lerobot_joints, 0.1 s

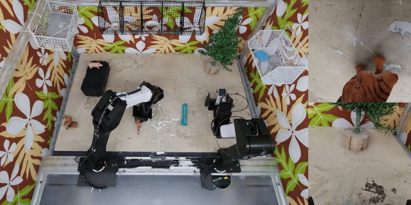R joints 2 85 11 62 12 -3, 355 -325 112, 96 -18 -22, -16 -98 10, 91. L joints -42 118 84 -75 -6 -45, 233 114 39, -17 31 -93, -4 -95 -31, 25. Camera -170 25 980, 48 0 -88, 0 -100 0
{"right_j1.pos": 1.6, "right_j2.pos": 84.8, "right_j3.pos": 10.7, "right_j4.pos": 61.8, "right_j5.pos": 12.4, "right_j6.pos": -3.2, "right_grip.pos": 100, "left_j1.pos": -42.3, "left_j2.pos": 118.4, "left_j3.pos": 84.1, "left_j4.pos": -75.3, "left_j5.pos": -6.4, "left_j6.pos": -44.7, "left_grip.pos": 28}

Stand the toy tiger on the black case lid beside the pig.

{"right_j1.pos": 1.6, "right_j2.pos": 84.8, "right_j3.pos": 10.7, "right_j4.pos": 61.8, "right_j5.pos": 12.4, "right_j6.pos": -3.2, "right_grip.pos": 100, "left_j1.pos": -42.2, "left_j2.pos": 116.5, "left_j3.pos": 87.3, "left_j4.pos": -80.5, "left_j5.pos": -6.5, "left_j6.pos": -44.6, "left_grip.pos": 16}
